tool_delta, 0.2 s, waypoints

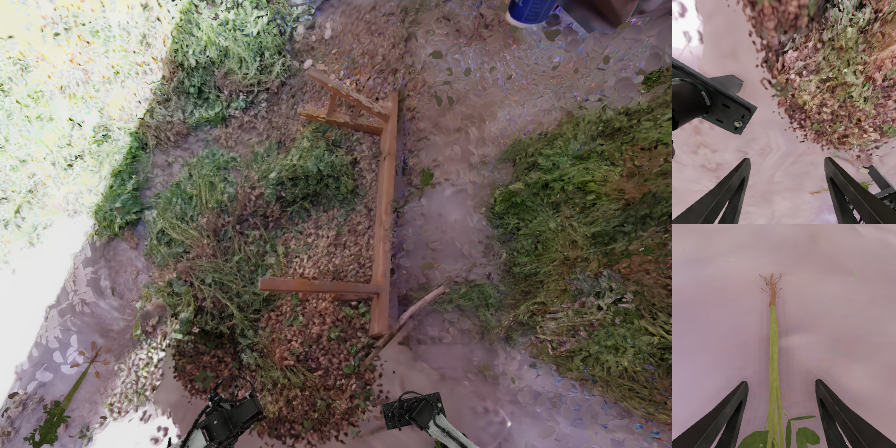R 345 1525 -261, -29 69 -67, -92 0 40, 70. L -296 1262 -57, -1 100 -1, 70 1 71, 75. Camera 1520, 0 89 45, 100 0 0

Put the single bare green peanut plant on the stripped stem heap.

R500500500500500500460 L500500500500500500499
